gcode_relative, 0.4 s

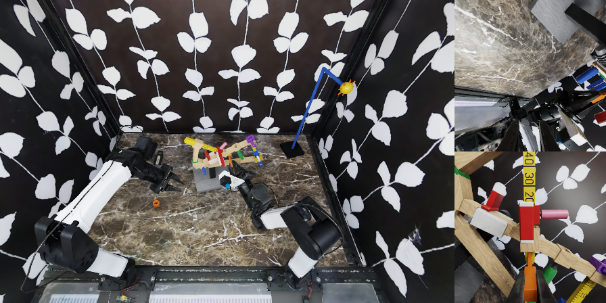R 372 -79 214, 88 45 17, 17 -63 76, 11. L 269 123 216, 3 -66 -75, 80 -43 41, 21. Camera -118 -48 892, 64 -1 -77, 0 -100 1

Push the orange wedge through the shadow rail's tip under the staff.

T1 G91 G1 X0.0 Y0.0 Z0.0 A0.0 B0.0 C0.0 S0.0
T2 G91 G1 X0.0 Y0.0 Z0.0 A0.0 B0.0 C0.0 S21.6
